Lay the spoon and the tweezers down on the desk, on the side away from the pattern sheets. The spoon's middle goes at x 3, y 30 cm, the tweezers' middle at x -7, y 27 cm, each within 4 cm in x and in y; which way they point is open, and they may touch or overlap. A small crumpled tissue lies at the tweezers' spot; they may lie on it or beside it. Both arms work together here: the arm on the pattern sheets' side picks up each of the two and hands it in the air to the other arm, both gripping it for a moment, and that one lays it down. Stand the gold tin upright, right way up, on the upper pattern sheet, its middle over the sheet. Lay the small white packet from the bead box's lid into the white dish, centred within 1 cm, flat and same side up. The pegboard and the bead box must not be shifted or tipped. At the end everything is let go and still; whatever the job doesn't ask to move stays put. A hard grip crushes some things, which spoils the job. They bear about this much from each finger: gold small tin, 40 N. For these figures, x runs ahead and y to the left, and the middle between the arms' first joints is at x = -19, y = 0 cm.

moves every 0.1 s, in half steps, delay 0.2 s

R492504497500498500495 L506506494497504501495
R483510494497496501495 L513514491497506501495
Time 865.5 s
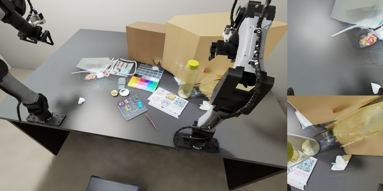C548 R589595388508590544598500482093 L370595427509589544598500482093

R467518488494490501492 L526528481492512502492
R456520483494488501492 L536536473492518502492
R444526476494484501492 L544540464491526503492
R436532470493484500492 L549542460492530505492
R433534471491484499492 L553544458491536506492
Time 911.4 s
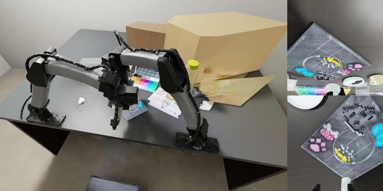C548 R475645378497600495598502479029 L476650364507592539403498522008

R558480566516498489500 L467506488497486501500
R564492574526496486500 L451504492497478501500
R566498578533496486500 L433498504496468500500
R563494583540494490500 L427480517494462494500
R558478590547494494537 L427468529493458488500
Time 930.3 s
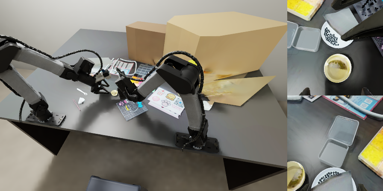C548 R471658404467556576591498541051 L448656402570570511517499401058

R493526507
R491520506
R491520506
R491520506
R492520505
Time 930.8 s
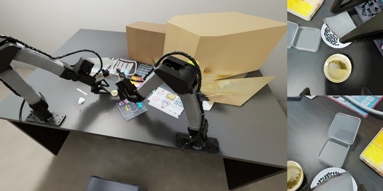C548 R471660405467556576591498541051 L448656402570570511517499401058

R495520504
R496512502
R497504501
hold
hold
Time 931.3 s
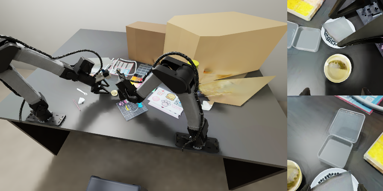C548 R470663405466557575591499542051 L448656402570570511517499401058

hold
hold
hold
R502500501500502500514
R502500501500502500512
R502500501500502500507
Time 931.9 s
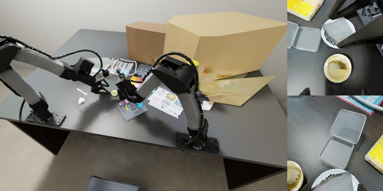C548 R470663406465556575590499543051 L448656402570570511517499401058

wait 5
R503492499502500501500
R503482499502500504500
R503462499505500508500
R503442499507500512500
R504416498509502515500
R508396495511502519500
R534408481509502515500
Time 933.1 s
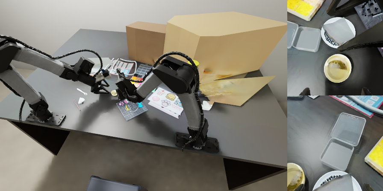C548 R469660406464555576590500543063 L448656402570570511517499401058

R558434466503504509500
R575460453500506504500
R578470453496508502500
R579478451496508500500
R582482451496508500500
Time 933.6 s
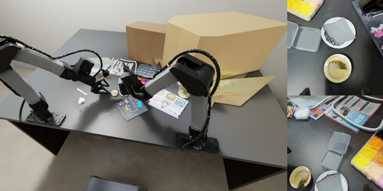C548 R475647403461548578591505542063 L448656402570570511517499401058

R585486450494508498500
R584492447494506498500
R581492448492506497500
R584498447492506495500
R586498448490508493500
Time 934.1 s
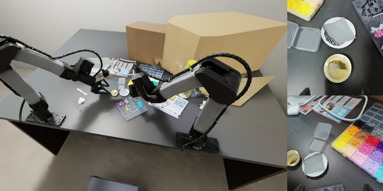C548 R491642394464550579592507538063 L448656402570570511517499401058

R589504448488508492500
R590506449485510490500
R594510451482510488500
R597514453480510487500
R601518451476510485500
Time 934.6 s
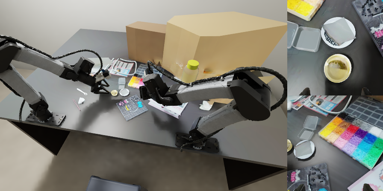C548 R505637385467553578594509534063 L448656402570570511517499401058

R601522451473510483500 L507500500
R599524450470510483500 L513502499
R597522449468508484500 L522502500
R594514451466508486500 L531504501
R588504452467508488500 L541506507
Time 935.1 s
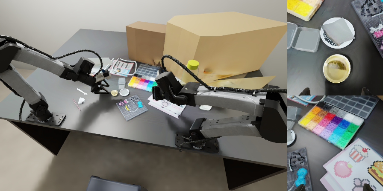C548 R523635379476561576597507525063 L449656401570570511516499401058

R586502451464506489500 L549504513
R586506448463504488500 L552504515503494499500
R586506448463502488500 L552508515504494498500
R581504445460498488500 L539516518502494497500
R572502447462496489500 L525522521502494497500
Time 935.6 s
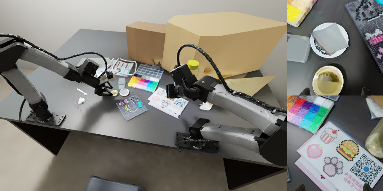C548 R539632375487572568599506513063 L453658400569572509514498401058

R545504453469490492500 L516514520502494497500
R531510456470488495500 L514510519502494497500
R526510460473488497500 L511510516
R529504466476492496500 L507516514
R522502469479490499500 L506516513
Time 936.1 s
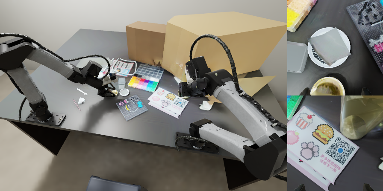C548 R554630371495582556600502505063 L457661400570571509515499401058

R507502474486488500500 L505514510
R505504474487488501500 L502514511
R504502476487490501500 L502516511
R507498478489492502500 L501518510
R507498481489494502500 L499520509
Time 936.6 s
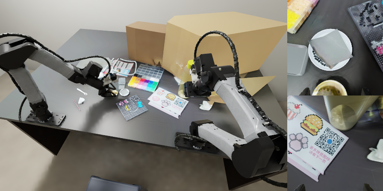C548 R560629368499588548600500503063 L458662401570570510515499401058

R506500480489494502500 L498520511
R503500481489492502500 L498520511
R496500483492492502500 L496520509
R492502483495492504500 L496518509
R489502484495492504500 L497516508
